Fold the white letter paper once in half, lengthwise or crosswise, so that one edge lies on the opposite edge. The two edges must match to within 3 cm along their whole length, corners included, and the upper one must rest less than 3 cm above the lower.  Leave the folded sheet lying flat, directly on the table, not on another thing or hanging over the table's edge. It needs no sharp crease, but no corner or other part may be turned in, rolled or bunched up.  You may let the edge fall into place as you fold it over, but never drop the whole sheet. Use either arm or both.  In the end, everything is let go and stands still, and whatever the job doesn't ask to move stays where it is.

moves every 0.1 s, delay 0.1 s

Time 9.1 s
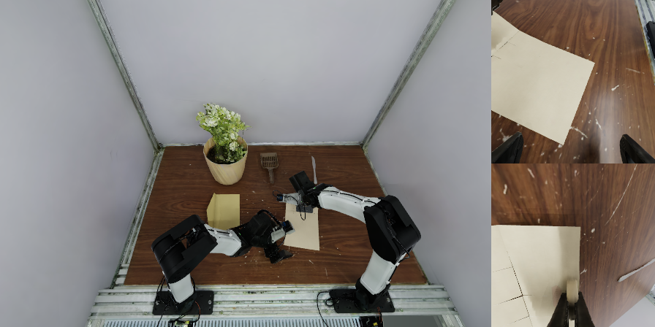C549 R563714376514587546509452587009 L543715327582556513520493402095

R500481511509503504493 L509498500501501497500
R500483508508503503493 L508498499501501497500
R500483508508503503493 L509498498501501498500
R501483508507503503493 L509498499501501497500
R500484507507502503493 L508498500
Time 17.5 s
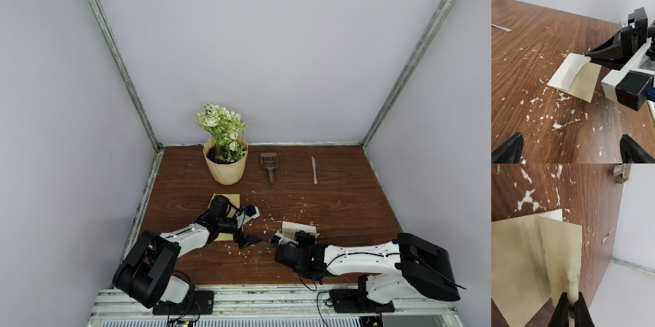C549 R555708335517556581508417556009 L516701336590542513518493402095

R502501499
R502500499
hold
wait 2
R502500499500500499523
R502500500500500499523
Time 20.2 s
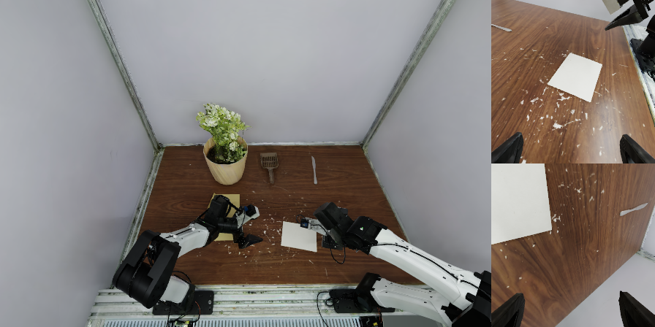C549 R579692337518582554513444582094 L515701336590542513518493402095

R496493503497496505500
R494494502498496505500
R493494501498496505500
R493494501499497505500
R493493501499497505500
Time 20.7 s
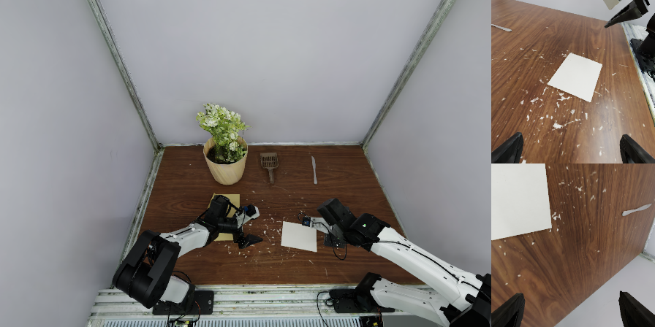C549 R580692337517584552512446583094 L515701336590542513518493402095

R493493501500497505500
R493493502500497504500
R493493502500498504500
R493493502500498505500
R493493502500498505500
R493493502500498504500
R494493502500498504500
R494493502500498504500
R493493502500498504500
R494493502500498504500
R494493502500498504500
R494493502500498504500
R494494501500498504500
R494493502500498504500
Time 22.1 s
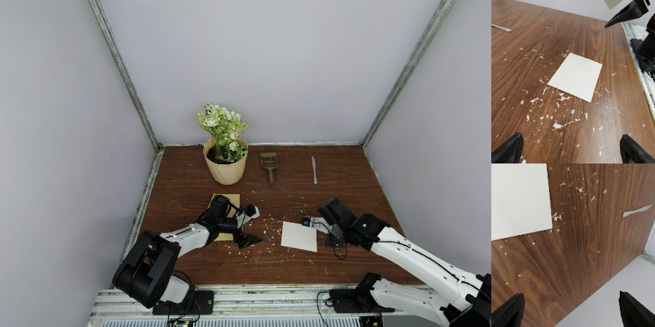C549 R580691337516584552512446584094 L515701336590542513518493402095

R494494501500498504500
R495496501500498504500
R496496501500498503500
R496496501500498503500
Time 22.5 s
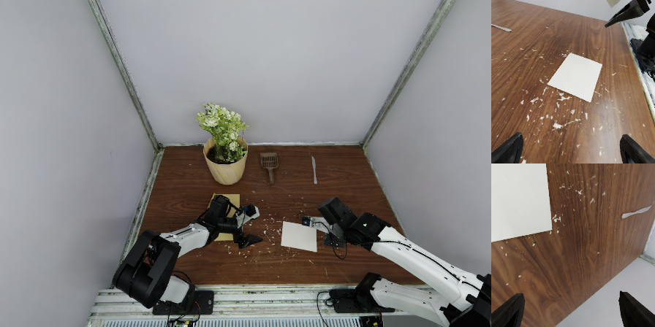C549 R579691337516584552512446584094 L515701336590542513518493402095

done
